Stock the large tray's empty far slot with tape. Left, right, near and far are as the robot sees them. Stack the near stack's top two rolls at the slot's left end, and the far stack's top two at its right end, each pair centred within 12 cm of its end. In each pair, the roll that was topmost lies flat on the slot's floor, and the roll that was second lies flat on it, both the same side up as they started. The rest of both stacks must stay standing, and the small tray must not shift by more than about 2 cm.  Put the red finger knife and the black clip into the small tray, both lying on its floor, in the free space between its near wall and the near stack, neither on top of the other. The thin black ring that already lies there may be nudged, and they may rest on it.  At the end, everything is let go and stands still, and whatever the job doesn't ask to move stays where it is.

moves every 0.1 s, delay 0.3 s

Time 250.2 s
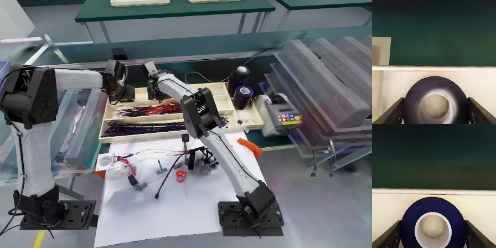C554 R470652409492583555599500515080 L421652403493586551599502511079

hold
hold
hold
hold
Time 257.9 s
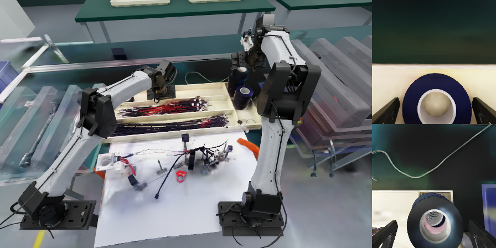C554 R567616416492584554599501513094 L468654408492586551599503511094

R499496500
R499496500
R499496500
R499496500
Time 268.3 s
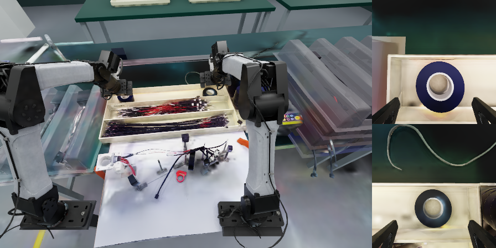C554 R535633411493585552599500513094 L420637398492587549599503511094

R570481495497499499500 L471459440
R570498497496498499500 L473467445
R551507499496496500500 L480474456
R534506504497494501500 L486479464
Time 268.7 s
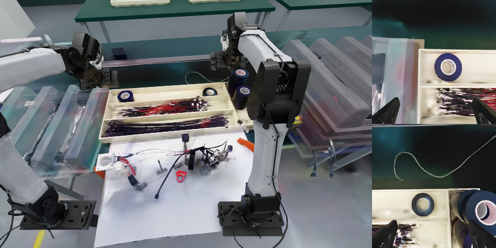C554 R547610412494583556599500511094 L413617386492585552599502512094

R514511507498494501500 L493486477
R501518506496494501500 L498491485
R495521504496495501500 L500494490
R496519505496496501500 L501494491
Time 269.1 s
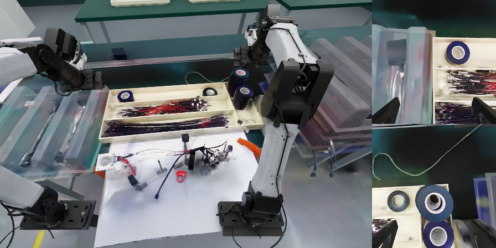C554 R568606411496583556600499508094 L406610374491585552599503512094

R497517506497497501500 L501493492
R497517506498498501500 L501492493
R497515505 L500492494
R498508503 L500493496
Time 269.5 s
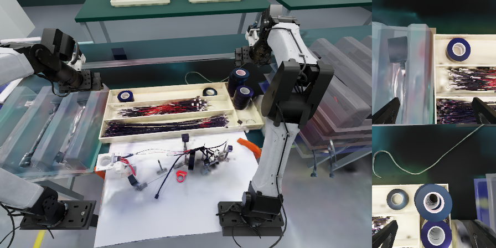C554 R568606410494584555599500511094 L405610373492586550599503511094

R498504503 L500497498
R499502503
R499502502
R500502501
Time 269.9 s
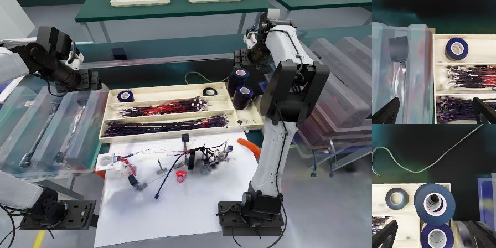C554 R568610411493585553599501512094 L406607371493586551599502511094

hold
hold
hold
hold
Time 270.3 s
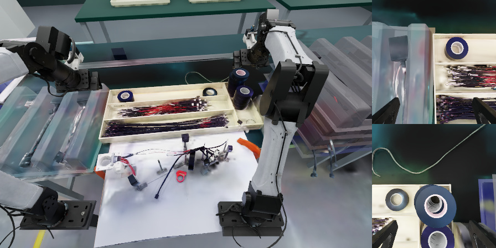C554 R567610412493584553599501512094 L406607371493586551599502510094

hold
R501510506
R501521512500499500500
R501529515
R501532515
R501527511
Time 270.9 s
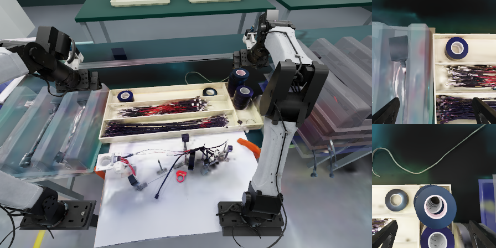C554 R567611412493584554599500512094 L405607371493586551599502510094

R501520509
R500510507
R500503506
R500499505
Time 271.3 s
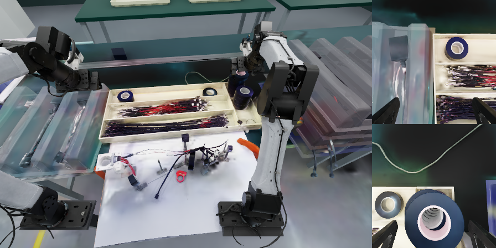C554 R568622416492585551599501513094 L405607371493586551599502510094

R500499503
hold
hold
hold
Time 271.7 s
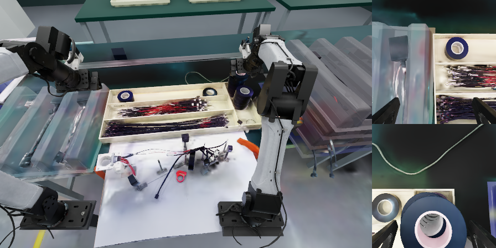C554 R568623417493585553599501513094 L405607371493586551599502511094

R500500501500499500475
R500500501500499500475
R500499500500500500486
R500498500500500500490
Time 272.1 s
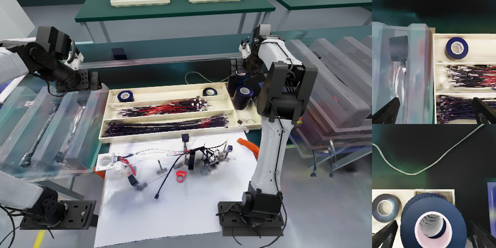C554 R568624417492585553599501513089 L405607371493586551599502511094

R500498500500500500490
R500498500500500500490
R500488497
R499478493
R496468489
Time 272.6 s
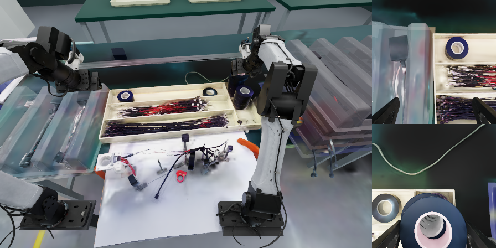C554 R568624417492585553599501514080 L405608371493586551599502511094

R493460487
R475465489
R458468493
R439473496503501499490
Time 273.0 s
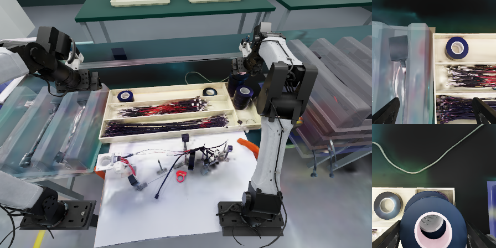C554 R567622416492586551599501514080 L405608371493586551599502510094

R430475498504502499490
R437491498504504499490
R449506500504507499490
R475524502504508499490
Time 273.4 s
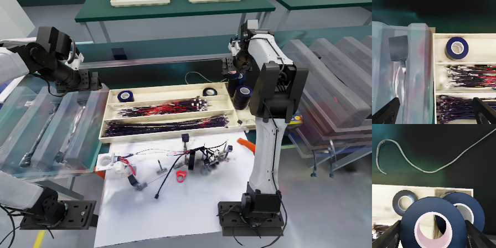C554 R552620415489587549598502519080 L405608371493586551599502510094

R495532506505509499490
R509527509507509499490
R511518512508508499490
R509502514509506500490
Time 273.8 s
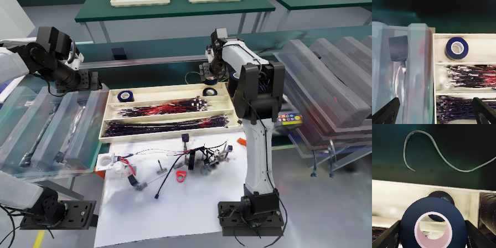C554 R531630412488588545598502522080 L405608371493586551599502511094

R508493513508505500490
R508491510506505499490
R509493506504505499490
R509494504503505499490
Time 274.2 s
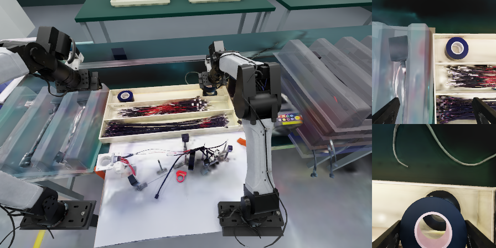C554 R531638413489588547598502519080 L406608371493586551599502511094

R509494504503504499490
R508495503503504499490
R507496501502503499490
R504495500
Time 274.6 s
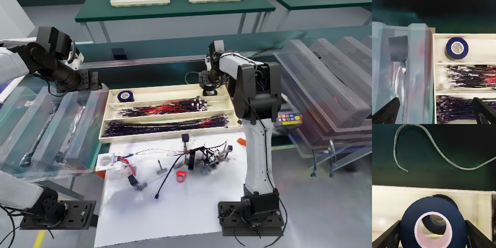C554 R531638414490586549598502518080 L406608371493586551599502511094

R501492501
R499491501
R499492501
R499492501
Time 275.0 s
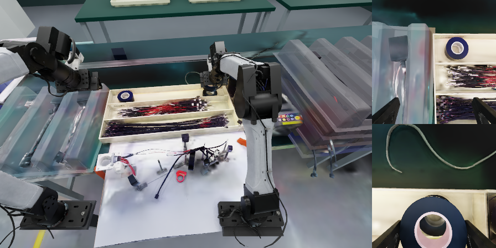C554 R533639414492586550599500515080 L405608371493586551599502511094

R499492501
R499492501
R499493500
R499495500
R499497500
hold
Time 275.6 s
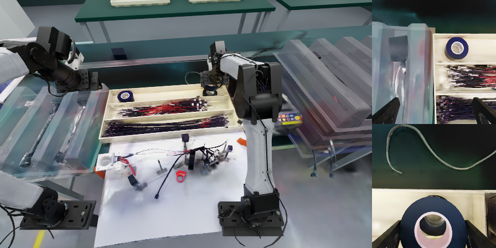C554 R533638415492586551599500514080 L405608371493586551599502511094

R499502500
R499502500
R499502500
R499502500
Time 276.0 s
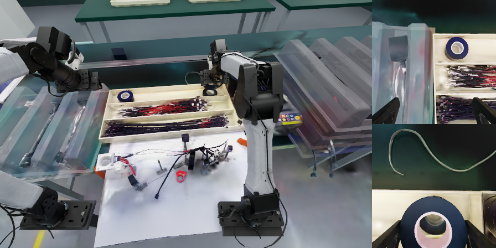C554 R533636415492585552599500514080 L405608371493586551599502511094

R499502500
R499502500
R500511499
R500520498
R500527499
R501531498
R500528502
R500530503
R500527502
R501527500
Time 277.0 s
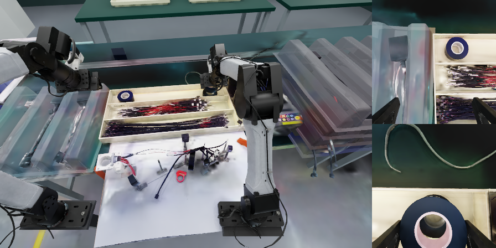C554 R533641414492585552599500514080 L405608371493586551599502511094

R501527497496500500490
R501526496496500500490
R501526496496500500490
R501526495495500499490
